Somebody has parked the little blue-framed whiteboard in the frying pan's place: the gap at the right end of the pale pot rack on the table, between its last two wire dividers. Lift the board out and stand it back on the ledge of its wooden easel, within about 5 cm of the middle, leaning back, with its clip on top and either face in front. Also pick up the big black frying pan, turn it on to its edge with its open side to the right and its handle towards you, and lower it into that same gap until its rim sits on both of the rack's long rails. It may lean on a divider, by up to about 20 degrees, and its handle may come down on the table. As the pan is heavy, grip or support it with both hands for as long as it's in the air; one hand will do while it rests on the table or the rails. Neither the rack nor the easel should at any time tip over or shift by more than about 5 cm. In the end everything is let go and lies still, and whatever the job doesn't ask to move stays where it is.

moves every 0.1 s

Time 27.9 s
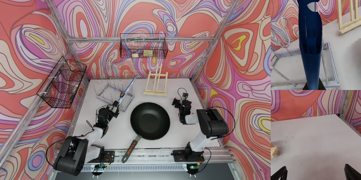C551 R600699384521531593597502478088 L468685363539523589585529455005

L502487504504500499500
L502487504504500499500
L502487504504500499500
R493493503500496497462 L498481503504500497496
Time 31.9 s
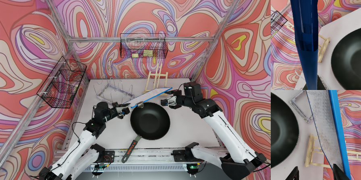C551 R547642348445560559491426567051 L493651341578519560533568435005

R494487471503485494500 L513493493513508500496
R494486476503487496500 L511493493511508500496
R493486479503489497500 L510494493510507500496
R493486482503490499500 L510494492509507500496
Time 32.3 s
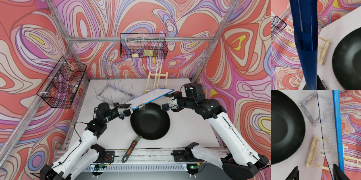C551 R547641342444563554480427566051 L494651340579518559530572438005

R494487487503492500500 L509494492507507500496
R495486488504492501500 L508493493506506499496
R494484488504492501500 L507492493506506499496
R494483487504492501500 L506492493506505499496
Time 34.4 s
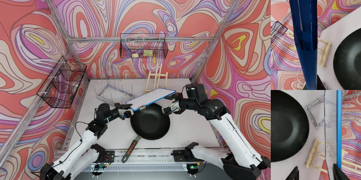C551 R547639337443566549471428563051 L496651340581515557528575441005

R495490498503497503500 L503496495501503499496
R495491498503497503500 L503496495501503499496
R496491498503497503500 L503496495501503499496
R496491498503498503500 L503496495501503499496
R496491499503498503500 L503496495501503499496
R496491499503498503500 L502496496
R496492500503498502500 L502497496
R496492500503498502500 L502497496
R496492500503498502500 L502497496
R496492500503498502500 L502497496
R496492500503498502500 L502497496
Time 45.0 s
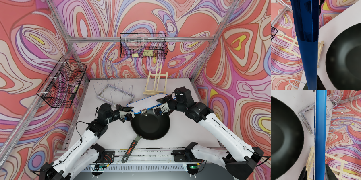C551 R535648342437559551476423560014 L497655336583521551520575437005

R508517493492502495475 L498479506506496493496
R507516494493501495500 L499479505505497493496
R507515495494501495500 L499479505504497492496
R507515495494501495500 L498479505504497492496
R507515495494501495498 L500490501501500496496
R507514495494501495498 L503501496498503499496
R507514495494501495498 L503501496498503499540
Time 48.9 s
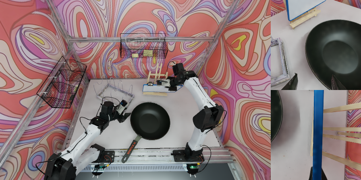C551 R559663387469587539501460592003 L489678343569552551562495422049

R505502493496502500498 L497524512477481496500
R504502494496502500498 L497524511477481496500
R504502494496502500498 L498524511477480496500
R504502494496502500498 L498523509478481496500
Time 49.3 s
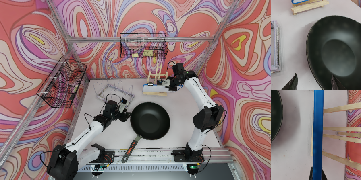C551 R559663387469587539501460592003 L490685345565559548571476434049

R504502494496502500498 L498522508480482497500
R504502494496502500498 L497518507483484498500
R504501495497502500498 L496515507486486498500
R503501497498502500498 L496514506488487499500
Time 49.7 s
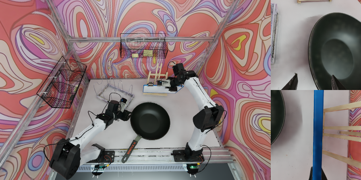C551 R559663386470588537502462593003 L490689345562564546577463447049

R502500498 L496515506488488500500
L497513505490490500500
L497512505491490500500
L497512505491490500500
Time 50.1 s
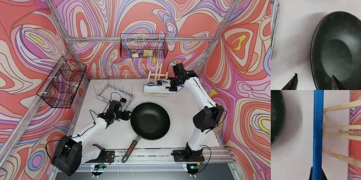C551 R559663385470588536503463593003 L491692346560566544579457456049

L496510505493492501500
L496508505495494502500
L495505505497495502500
L495504505498495503500
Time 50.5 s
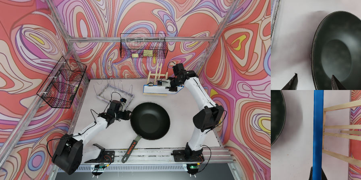C551 R559663385470588536503463593003 L491693346560567543580455459049

L495506504498496503500
L495506504498496503500
L495506504498496503500
L495506504498496503500
L495506503498496503500
L495506504498496503500
L495506504498496503500
L495506503498496503500
L495506503498496503500
R500501504498500500498 L495506503498496503500
R501503508496500500498 L495506503498496503500
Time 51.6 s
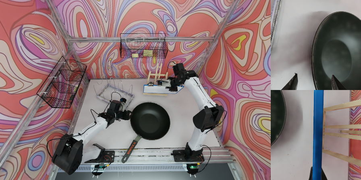C551 R560662386470588537504463593003 L491693346560567544580455460049

R501508514492501499498 L495506503498496503500
R500517516488501499498 L496505503498497502500
R500524510487501499498 L497504502498498502500
R500526502488500499498 L498502501
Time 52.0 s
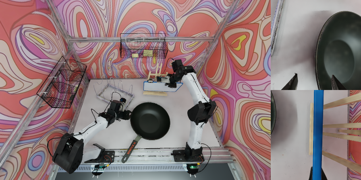C551 R560663393472590534505466594003 L490694347557569544582456462049

R500523494491500499498
R499517495494499500498
R498513497496499500498
R498512498496499501498
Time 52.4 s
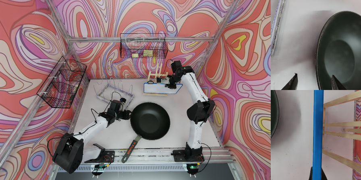C551 R560666392473592529505471596003 L490694347557569544582457463049

R498511498497499501514
R498511498497499501510
R498511498497499501507
R498511496496499500500
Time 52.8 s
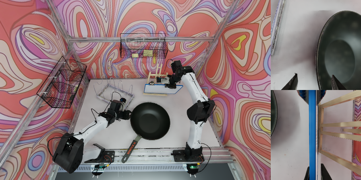C551 R560666392472591530505471595013 L490694347557570544582457463049

R499512495496499500500
R499510496496499500500
R499512497496499500500
R499513499497500500500
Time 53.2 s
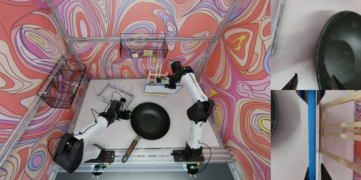C551 R560667392472592529505471596013 L490694347557570544582457463049

R499515500497500500500
R500517501497500500500
R500516502
R500513502
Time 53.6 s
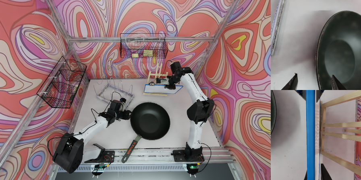C551 R560670393472592529505472596013 L490694347557570544582457463049

R500511500
R500511499497499500500
R500511498496499500500
R500511498496499500500
R500511498496499499500
R500511498496499499500
R500511498496499499500
R500511498496499499500
R500511498496499499500
R500511498496499499500
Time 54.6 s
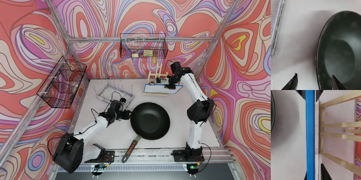C551 R560670393472591529505471596013 L490694347557570544582457463049

R500511498497499499500
R500509498
R500506498
R500505498
R500505498
R500505498
R500505498
R500505498
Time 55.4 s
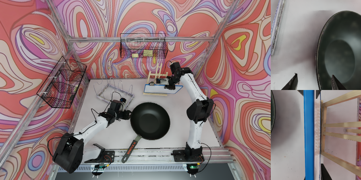C551 R560671393472592527505473596013 L490694347557570544582457463049

R500505499
R500503499
hold
hold
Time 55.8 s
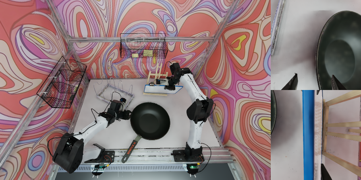C551 R560673393472592526505474597013 L490694347557570544582457463049

hold
hold
R499497506504500500509
R499495512507500500509
R500490519513500500515
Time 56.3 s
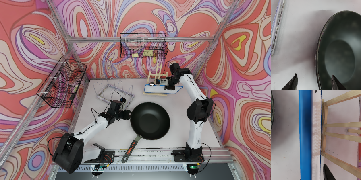C551 R560673394472592528505472596023 L490694347557570544582457463049

R500486524518500499511
R500483527522500498516
R501482530524500498510
R501480531525500498525
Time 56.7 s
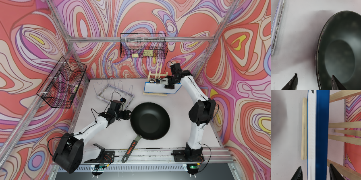C551 R560671400472586543504456590044 L490694347557570544582457463049

R501479530525500498520
R500477528526500498521
R500474526526500498510
R500473523527500498511
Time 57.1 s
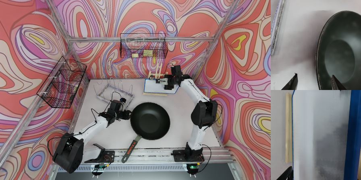C551 R561671406473578556502442581069 L490694347557570544582457463049

R499470523528500499506
R498469517523501499500
R498466517524501500500
R497467516525501500500
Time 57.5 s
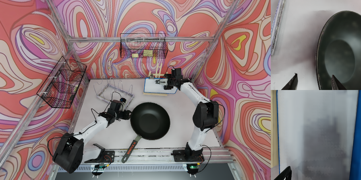C551 R561671410474567570501428569074 L490694347557570544582457463049

R496469514527500500500
R496468515529500499500
R495467515529500500500
R496465515528500500500
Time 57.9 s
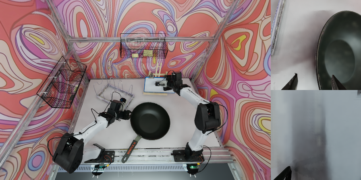C551 R561671412474555579500418557074 L490694347557570544582457463049

R496466514525501500500
R496468512522501500500
R496470509517501500500
R496472507513501500500
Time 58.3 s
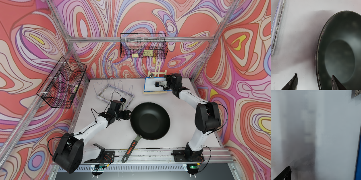C551 R561669415474543586499410544075 L490694347557570544582457463049

R496473505511501501500
R496477504509501501500
R496480502507501501500
R496483501506501501500
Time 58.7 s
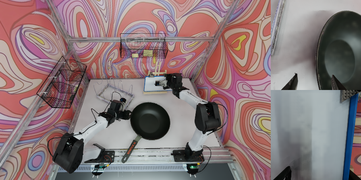C551 R561667416474539588499409540075 L490694347557570544582457463049

R496484501505501501500
R496484501505501501500
R496484501505501501500
R496484501505501501500
R496484501505501501500
R496484501505501501500
R496484501505501501500
R497485501505501501500
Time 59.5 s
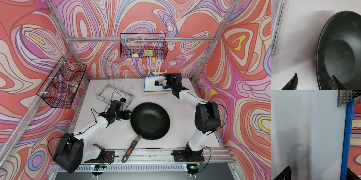C551 R560666416474538589499408539075 L490694347557570544582457463049

R499487500504500501500
R500489500503500501500
R501491500
R501491499
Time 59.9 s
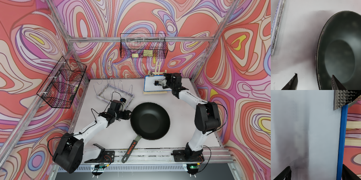C551 R560665416474537589499407538075 L490694347557570544582457463049

R501491499
R501492499
R501492499
R501491499
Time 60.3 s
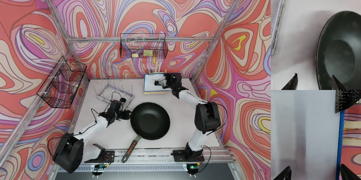C551 R560665416474537589499407538075 L490694347557570544582457463049

R501492499
R501492499
R501492499
R501492499
R501485495
R501480491
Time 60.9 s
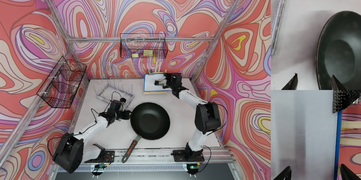C551 R560663416474535590499407536075 L490694347557570544582457463049

R501477478
R501479467
R500491470497500500500
R492504468492499499500
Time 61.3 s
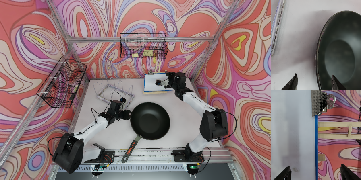C551 R560652407473531591500405532075 L490694347557570544582457463049

R486517468487498498500
R483526465484497498500
R479527464483496498500
R478527465482496497500
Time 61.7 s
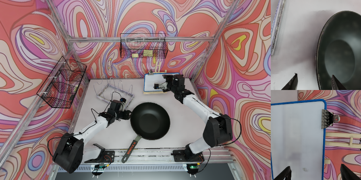C551 R554654399469538587496408539075 L490694347557570544582457463049

R475530464481495497500
R484527474484497497500
R485525472484497497500
R484524469484496497500
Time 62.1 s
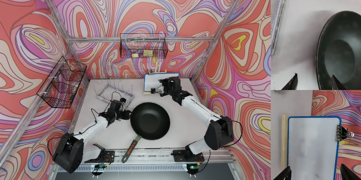C551 R546660389465551579490415551075 L490694347557570544582457463049

R478523463483494497500
R484517471486496498500
R486517470486496497500
R485517468485496497500
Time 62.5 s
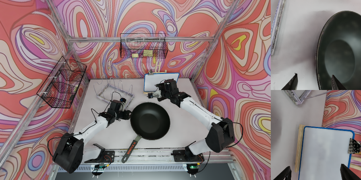C551 R539665380462561570484422560075 L490694347557570544582457463049

R480516461485494497500
R486511470488496498500
R488510469488496497500
R487511467487495497500
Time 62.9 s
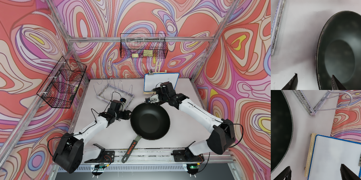C551 R534668370459569560478429566075 L490694347557570544582457463049

R482513460485493496500
R487509468488495497500
R489509467487495497500
R489510463486494496500
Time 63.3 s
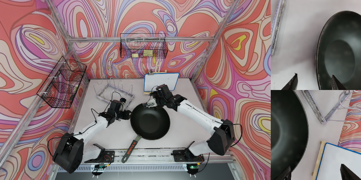C551 R528671360458576551470436571075 L490694347557570544582457463049

R484511456485492496500
R489509465487494497500
R491510464487494496500
R491509462486494495500
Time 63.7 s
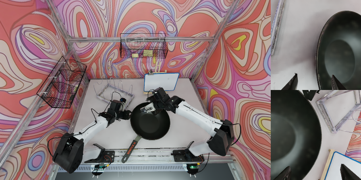C551 R524674352458581541464443574075 L490694347557570544582457463049

R486510454485492494500
R490508463487494495500
R493512463486494494500
R493514461485494492500
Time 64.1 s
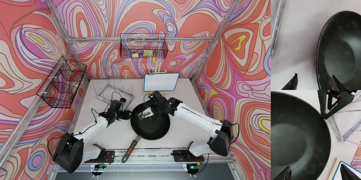C551 R519674340458586530455451575075 L490694347557570544582457463049

R489516453484492491500
R492514463486494492500
R494517463485494491495
R494517461485494490495
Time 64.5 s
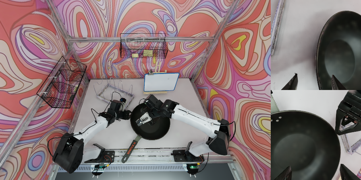C551 R515676329460590519446460574072 L490694347557570544582457463049

R490517453484491489500
R494515462486493491500
R495515464486494490500
R494515461486494489500
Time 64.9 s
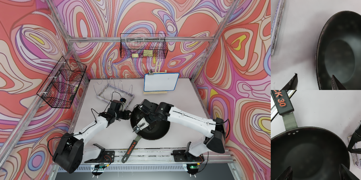C551 R511679319464593508438470572071 L490694347557570544582457463049

R489516454485491488500
R495514463487493489500
R496516465488494489500
R494516463488494488500
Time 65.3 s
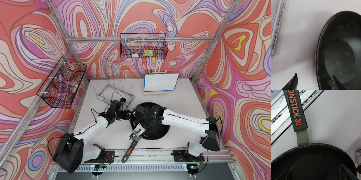C551 R506681308469595498429479568071 L490694347557570544582457463049

R489518457488492487500
R493516465489493488500
R497516470490495489500
R500514474491496490500
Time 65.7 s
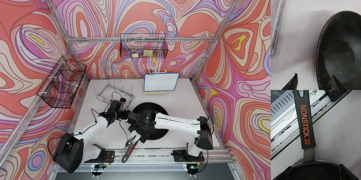C551 R500685299475596490423487562071 L490694347557570544582457463049

R498514474492496490500
R498514476492496490500
R500513480493497490500
R504511485493499491500
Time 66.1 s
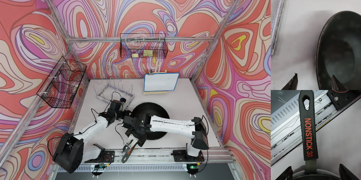C551 R497687294479597486420491559071 L490694347557570544582457463049

R505510487494499491500
R505510487494499492500
R504510486494498492500
R504511485494498491500
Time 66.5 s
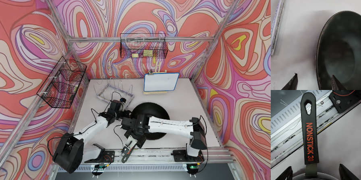C551 R496687292480597485419492558071 L490694347557570544582457463049

R503511485494498491500
R504511487494499492500
R507510489495500492500
R508508492495500492500
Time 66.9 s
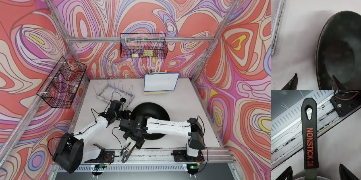C551 R495688290481597484418493556071 L490694347557570544582457463049

R509508492495500492500
R509508493495500492500
R509508493495500492500
R509508493495500492500
R509508493496500493500
R508508493496500493500
R509509493496500492500
R510509493495500492500
R510509493495500492500
R510509493496500492500
R510509493496500492500
R510515492496500492500 L504505502
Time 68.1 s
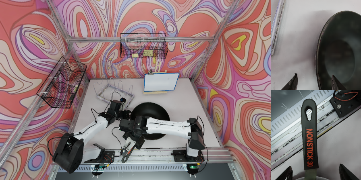C551 R494688290481597483418493556071 L490694347557570544582457463049

R509522490496500492500 L507509505
R509533487496500492500 L512516508
R509542485496500492500 L515520510
R508543486496501492500 L516519511
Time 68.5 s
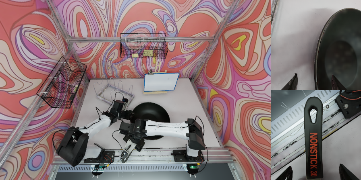C551 R495695288483597483417495556071 L494699349557570542582456462049

R506539488496501494500 L514518511
R504533490496501494500 L510513510502498500500
R505528491497501494500 L507510508502498500500
R506521492497501494460 L503505506502498500460
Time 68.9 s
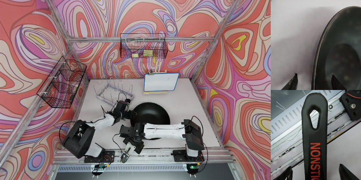C551 R494701286482597483417495556071 L498703351557570542581456462049

R508517493497501493460 L501503503501498500460
R510515494496501493460 L499502501501499500469
R511514495496500492468 L499503500500499501490
R513513494496500492470 L499503499501500501492
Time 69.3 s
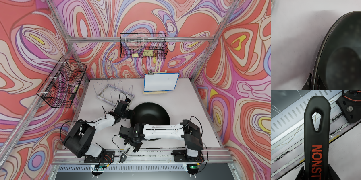C551 R492702286479596483418492556031 L498703352556570545583456465007

R516511494496500491470 L500503498500502500494
R516511494496500491470 L501503497501503500494
R516511494496500491490 L501503497501503500494
R513507496498500493490 L498496499503503503494
R511504498500500495490 L494489501504503505494
R506498502504500498490 L489475504508502509494
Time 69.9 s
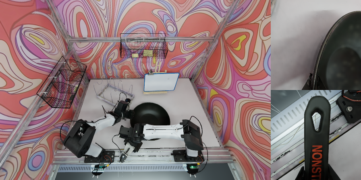C551 R492702286479596483418492556031 L498703352555570545583457465007

R501492505507499502490 L485462506511502512494
R503491505508499502490 L486461506511501510494
R503487509509499503490 L489452508513501509494
R503485512511499504490 L490445510515501508495
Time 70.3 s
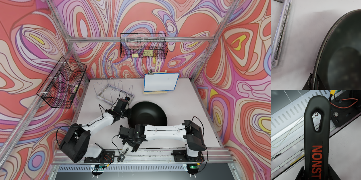C551 R487700287470595487418482555031 L493698353545575549589471464006

R504484513512499503490 L492443511516502508495
R503482515513499504490 L492437512517502507495
R503479517514499504490 L494432512518502507495
R505480517513499504490 L496433512518503506495
